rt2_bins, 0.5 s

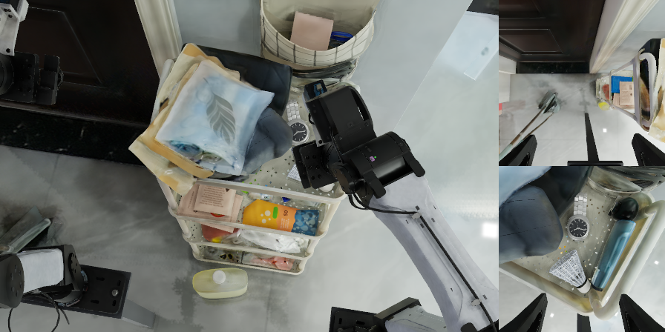R 258 -122 417, 38 16 -91, 47 -88 4, 73. L 268 336 530, 46 1 -89, 1 -100 -1, 95. Camera -78 -53 1299, 32 5 -95, 16 -99 0

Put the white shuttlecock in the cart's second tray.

0 132 128 114 127 131 199 61 128 128 128 128 128 128 0
